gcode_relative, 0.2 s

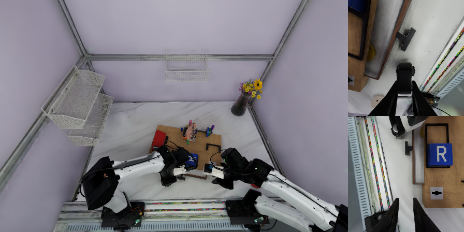R 112 -140 115, 10 46 -88, 98 -22 0, 25. L 132 88 73, 0 -1 -100, -96 -26 0, 26. Camera -119 71 883, 63 -2 -77, -2 -100 1

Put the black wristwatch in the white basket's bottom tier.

T1 G91 G1 X5.9 Y22.8 Z-8.0 A0.2 B-0.3 C0.0 S24.7
T2 G91 G1 X1.2 Y18.3 Z14.1 A0.3 B-3.0 C3.9 S21.1
